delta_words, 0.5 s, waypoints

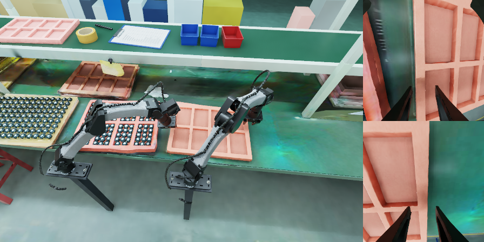R 389 855 675, 3 100 9, 99 -2 -13, 46. L -54 858 655, 27 91 30, 96 -25 -11, 46. Camera 928, 0 78 63, 100 0 0

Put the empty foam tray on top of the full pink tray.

R left 2 down 35 near 2 tipleft 2 open 1 L down 35 away 3 tipaway 0 open 1
